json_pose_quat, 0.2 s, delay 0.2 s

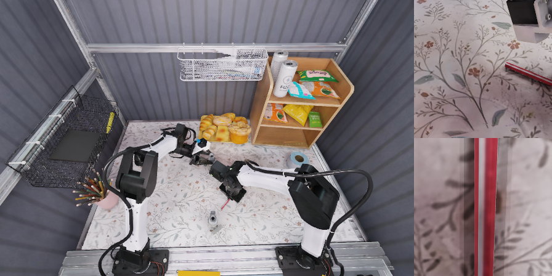R 240 -59 12, 9 -9 -99, -68 -73 0, 7. L 377 35 116, -17 -92 -36, -98 20 -4, 40. Camera -60 57 791, 64 -1 -77, -2 -100 -1
{"right": {"position": [0.240, -0.059, 0.012], "rotation": [0.024, 0.929, -0.365, 0.057], "gripper": 0.007}, "left": {"position": [0.377, 0.035, 0.116], "rotation": [0.430, 0.513, -0.644, 0.370], "gripper": 0.040}}

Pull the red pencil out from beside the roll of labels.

{"right": {"position": [0.241, -0.058, 0.012], "gripper": 0.030}, "left": {"rotation": [0.431, 0.512, -0.644, 0.371], "gripper": 0.078}}
